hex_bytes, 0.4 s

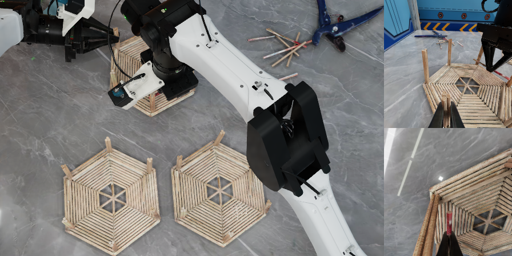R -2 836 396, -2 100 3, -52 -4 85, 4. L -112 821 499, 98 18 1, 2 -3 -100, 9. Camera 875, 5 94 35, 100 -5 0

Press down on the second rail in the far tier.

8007F8809800800800FDF800800800800800800EF4
